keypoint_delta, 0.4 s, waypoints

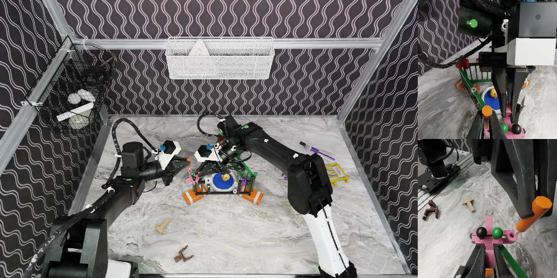R -33 741 452, -80 49 -36, -42 -1 91, 10. L -81 696 465, 86 26 44, 45 0 -89, 9. Camera 891, -1 78 63, 100 1 0

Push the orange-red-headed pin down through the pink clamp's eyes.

R499499500496498507504499489 L502504498495501508503501493
